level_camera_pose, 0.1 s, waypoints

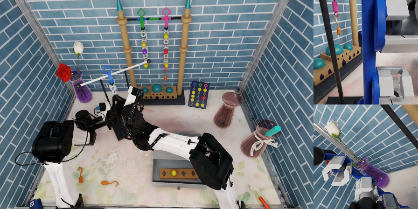R -192 540 500, -50 -1 87, 61 71 35, 21. L -214 703 544, 88 1 48, 48 1 -88, 20. Camera 847, -2 76 65, 100 3 0
R452635375450499587561571535021 L447676386588501548548501412020

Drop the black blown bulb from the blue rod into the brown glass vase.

R451635377450500586561571536011 L447676385588501548548501412010
